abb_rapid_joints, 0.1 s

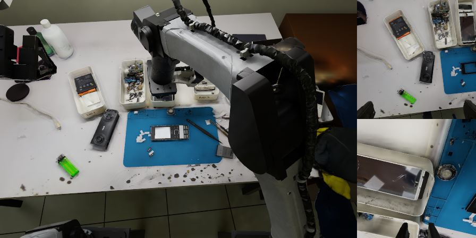R joints 36 131 118 -65 -5 113, 395 69 80, 11 19 -98, -97 -21 -15, 22. L joints 12 77 97 -82 6 12, 283 272 301, 47 -1 -88, -3 -100 -1, 93. Camera 52 -3 549, 48 2 -88, 2 -100 -1
T_ROB_R: MoveAbsJ [35.6,131.1,117.6,-64.7,-4.8,113.2], vmax, fine, tool0;
T_ROB_R: g_MoveTo 22.3;
T_ROB_L: MoveAbsJ [12.2,77.4,97.2,-81.9,6.0,12.4], vmax, fine, tool0;
T_ROB_L: g_MoveTo 93.2;

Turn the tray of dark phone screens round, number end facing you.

T_ROB_R: MoveAbsJ [34.1,135.3,123.3,-71.8,-7.5,117.3], vmax, fine, tool0;
T_ROB_R: g_MoveTo 21.2;
